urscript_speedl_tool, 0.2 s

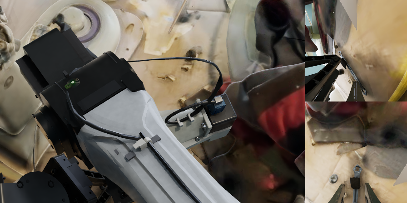R -2 780 232, 26 96 12, 37 1 -93, 32. L -48 795 214, 64 61 47, -46 79 -40, 0. Camera 808, 0 93 37, 100 0 0

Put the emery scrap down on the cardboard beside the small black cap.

speedl(in_tool([-0.004, 0.002, 0.015, 0.01, 0.01, 0.02]), a=5) # right
rq_move(164) # right
speedl(in_tool([0.000, 0.000, 0.000, 0.00, 0.00, 0.00]), a=5) # left
rq_move(255) # left
